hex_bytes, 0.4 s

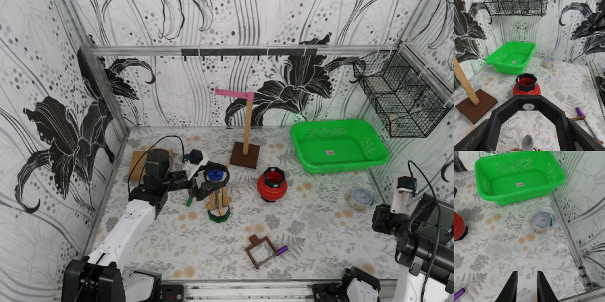R 428 637 306, 19 67 72, 97 -1 -25, 23. L -40 649 431, 92 23 31, 32 1 -95, 76. Camera 919, 0 78 63, 100 0 0

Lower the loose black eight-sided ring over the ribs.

800800800800800800C005F680988B7A481C8384B4
